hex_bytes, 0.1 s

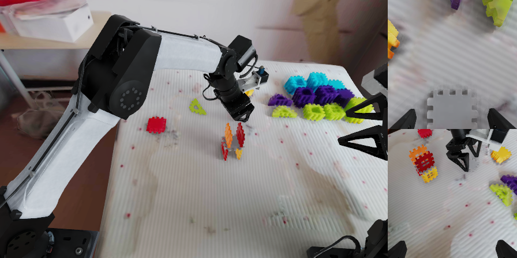R 333 333 315, -64 64 41, 54 1 84, 94. L 155 482 510, 42 88 20, 41 1 -91, 76. Camera 501, 3 75 67, 100 -3 0

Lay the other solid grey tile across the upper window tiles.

8008008008008008000007F580280A80080080032C
